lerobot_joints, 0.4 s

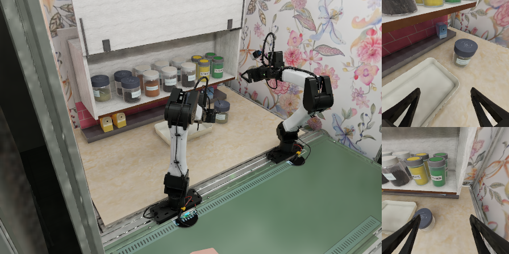R joints -18 57 47 -11 -22 -7, 345 -352 271, 94 9 -34, 8 -100 -2, 85. L joints -48 100 54 18 -3 -2, 332 -55 131, 63 -62 -47, -70 -71 0, 91. Camera -668 694 866, 69 -47 -54, -56 -83 0
{"right_j1.pos": -17.9, "right_j2.pos": 57.1, "right_j3.pos": 46.9, "right_j4.pos": -11.5, "right_j5.pos": -21.6, "right_j6.pos": -7.0, "right_grip.pos": 92, "left_j1.pos": -48.0, "left_j2.pos": 99.8, "left_j3.pos": 53.7, "left_j4.pos": 17.6, "left_j5.pos": -3.1, "left_j6.pos": -1.9, "left_grip.pos": 99}

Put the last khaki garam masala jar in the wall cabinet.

{"right_j1.pos": -22.3, "right_j2.pos": 54.6, "right_j3.pos": 44.4, "right_j4.pos": -8.7, "right_j5.pos": -28.0, "right_j6.pos": -8.7, "right_grip.pos": 93, "left_j1.pos": -53.4, "left_j2.pos": 109.2, "left_j3.pos": 60.6, "left_j4.pos": 22.5, "left_j5.pos": -6.5, "left_j6.pos": -3.4, "left_grip.pos": 100}
